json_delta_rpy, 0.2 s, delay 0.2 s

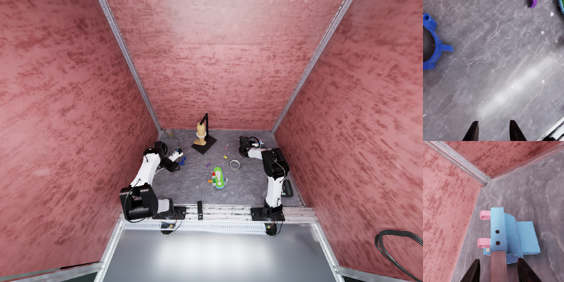R 494 -316 96, 61 -70 -36, -68 -24 -69, 35. L 243 281 142, 17 -36 -92, -56 -80 21, 29. Camera -130 52 873, 64 0 -77, 1 -100 1

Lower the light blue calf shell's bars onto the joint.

{"right": {"position": {"x": -0.1, "y": 0.4, "z": -0.5}, "rotation": {"roll": 0.0, "pitch": 0.2, "yaw": 0.0}}, "left": {"grip": 0.32}}
